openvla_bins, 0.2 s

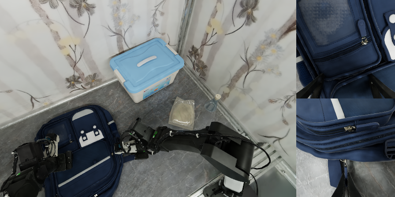R -81 254 746, -56 54 63, -20 -83 52, 5. L -380 260 702, -9 8 99, 99 -12 10, 85. Camera 787, 0 -50 -87

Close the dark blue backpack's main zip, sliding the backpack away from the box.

123 111 139 128 128 128 3 128 128 128 129 127 128 225
